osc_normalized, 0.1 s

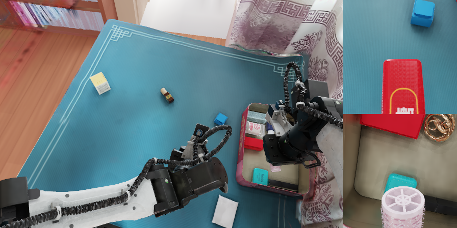R 312 -190 117, -3 0 -100, 36 -93 -1, 24. L 275 3 85, 71 -10 -70, -8 -100 6, 28. Camera 94 18 699, 40 13 -91, 30 -95 0

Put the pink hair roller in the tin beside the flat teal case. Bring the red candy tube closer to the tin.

[0.004, -0.031, -0.008, 0.001, -0.001, -0.046, 0.74, 0.000, -0.021, -0.019, 0.018, -0.001, -0.019, 0.62]
